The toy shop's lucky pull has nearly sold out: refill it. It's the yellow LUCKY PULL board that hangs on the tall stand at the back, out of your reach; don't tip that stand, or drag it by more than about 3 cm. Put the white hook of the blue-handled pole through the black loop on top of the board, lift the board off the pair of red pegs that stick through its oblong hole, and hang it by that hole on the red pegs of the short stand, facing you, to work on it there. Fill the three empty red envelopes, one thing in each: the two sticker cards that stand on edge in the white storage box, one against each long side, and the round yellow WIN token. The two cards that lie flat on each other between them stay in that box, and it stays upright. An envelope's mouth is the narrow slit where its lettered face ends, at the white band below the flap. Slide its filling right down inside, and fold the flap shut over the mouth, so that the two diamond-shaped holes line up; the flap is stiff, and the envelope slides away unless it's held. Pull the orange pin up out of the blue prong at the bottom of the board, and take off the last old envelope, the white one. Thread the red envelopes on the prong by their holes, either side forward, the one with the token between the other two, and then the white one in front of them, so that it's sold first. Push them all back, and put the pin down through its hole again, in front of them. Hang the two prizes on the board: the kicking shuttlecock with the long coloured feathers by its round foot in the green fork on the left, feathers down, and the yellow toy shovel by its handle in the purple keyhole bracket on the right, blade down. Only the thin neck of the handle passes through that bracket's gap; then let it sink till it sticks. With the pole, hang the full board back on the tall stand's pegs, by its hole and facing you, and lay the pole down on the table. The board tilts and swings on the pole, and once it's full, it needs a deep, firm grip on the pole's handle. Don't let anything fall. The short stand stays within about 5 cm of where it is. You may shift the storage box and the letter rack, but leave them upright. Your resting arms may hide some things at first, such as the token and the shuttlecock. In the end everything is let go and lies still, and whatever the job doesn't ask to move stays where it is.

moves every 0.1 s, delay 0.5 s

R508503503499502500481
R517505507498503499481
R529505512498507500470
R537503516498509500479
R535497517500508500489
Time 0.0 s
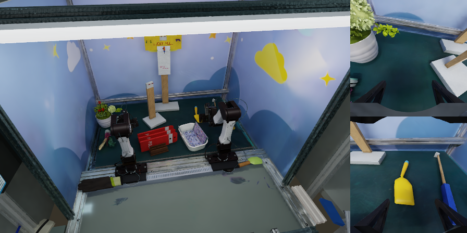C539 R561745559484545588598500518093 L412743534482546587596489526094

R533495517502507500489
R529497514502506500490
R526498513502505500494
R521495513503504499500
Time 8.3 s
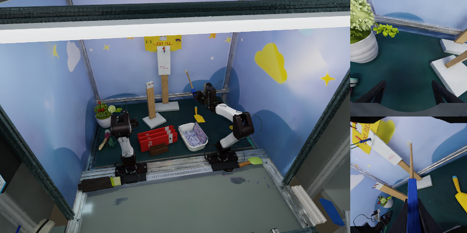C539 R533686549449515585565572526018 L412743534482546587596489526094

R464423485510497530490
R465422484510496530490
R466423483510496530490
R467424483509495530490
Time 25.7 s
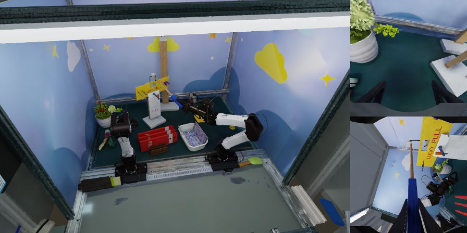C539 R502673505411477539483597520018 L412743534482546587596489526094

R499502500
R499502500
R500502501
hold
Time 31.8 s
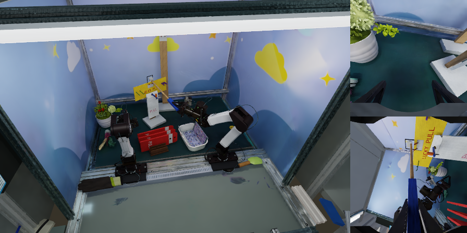C539 R496685514411477540484597520018 L412743534482546587596489526094

R509505488499502496490
R509502486499501498490
R510499484500499499490
R508499487
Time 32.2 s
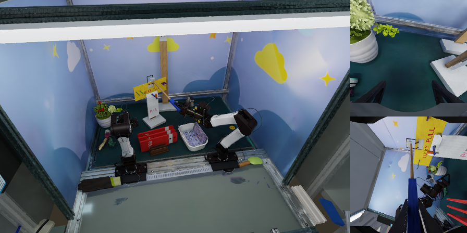C539 R500684511411477540484597519018 L412743534482546587596489526094

R504501493
R499506498
R497509499499500497490
R497507499499500497490
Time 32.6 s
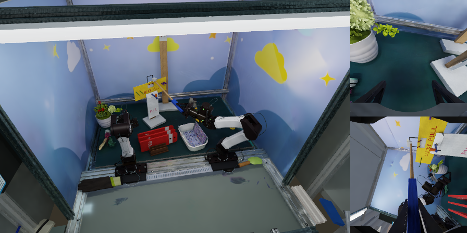C539 R503682506411477540483597519018 L412743534482546587596489526094

R497507499
R498505500
R499503501
hold
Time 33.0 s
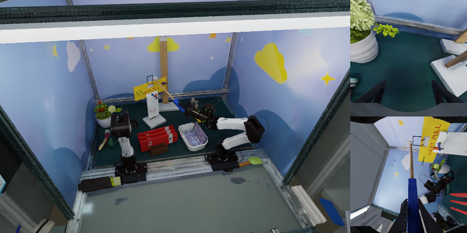C539 R505680503411474538481596521018 L412743534482546587596489526094

hold
hold
hold
hold
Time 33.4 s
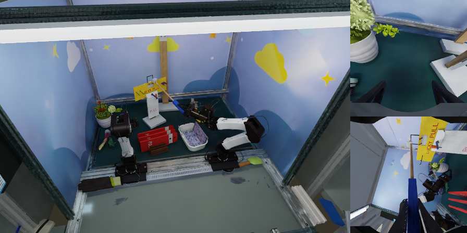C539 R505681503411477538483597519018 L412743534482546587596489526094

hold
hold
hold
hold
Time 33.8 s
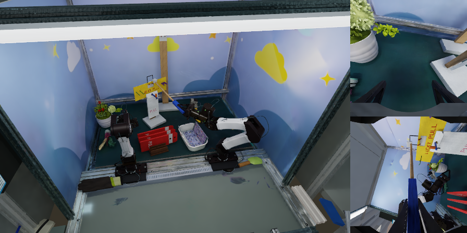C539 R505682503411477539484597519018 L412743534482546587596489526094

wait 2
R507500491 L508495501501507500490
R514500482 L516489502503513500490
R523502472 L518481502506518500485
R527505469 L517474502509519500490
R521510479498503497490 L512477501508516501494
R520524500498507490490 L514480501508517500489
R523534519498510483490 L514481502509519500490
R519536521498509482490 L511482502509517500495
R519536521499507481490 L511481503510517500490
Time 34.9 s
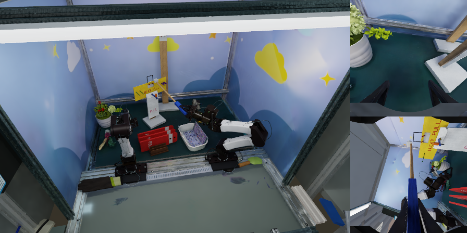C539 R510679496411473536480596521018 L415740535491543590598488516077

R517537519500503480490 L512481503511518500490
R517533518501502481490 L510483503510518499495
R519529518501502481490 L510485504511518499490
R518527514502500481490 L510484505512519499490
